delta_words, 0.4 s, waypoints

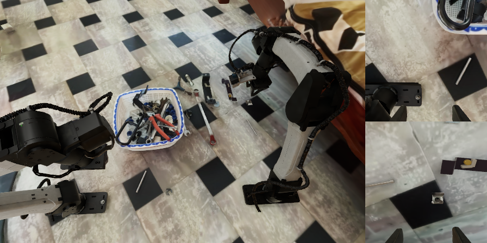R 306 577 495, 0 100 -2, -16 2 99, 48. L -239 519 166, -2 98 20, 100 1 5, 45. Camera 715, 2 87 50, 100 -3 0

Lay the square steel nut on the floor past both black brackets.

done
